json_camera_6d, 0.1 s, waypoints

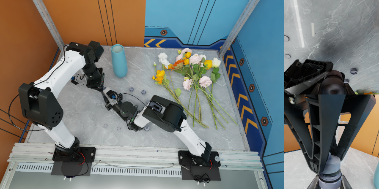R -197 -17 835, -69 -69 22, 72 -64 26, 25. L -206 -36 803, 12 52 85, -3 -85 53, 29. Camera 837, 2 -51 -86
{"right": {"position": [-0.197, -0.017, 0.835], "rotation": [0.041, -0.338, -0.940, 0.723, -0.639, 0.261], "gripper": 0.025}, "left": {"position": [-0.206, -0.036, 0.803], "rotation": [-0.993, 0.091, 0.081, -0.035, -0.849, 0.527], "gripper": 0.029}}

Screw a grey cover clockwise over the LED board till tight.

{"right": {"position": [-0.196, -0.019, 0.833], "rotation": [0.044, -0.338, -0.940, 0.728, -0.634, 0.262], "gripper": 0.000}, "left": {"position": [-0.204, -0.037, 0.802], "rotation": [-0.993, 0.089, 0.084, -0.034, -0.859, 0.511], "gripper": 0.016}}
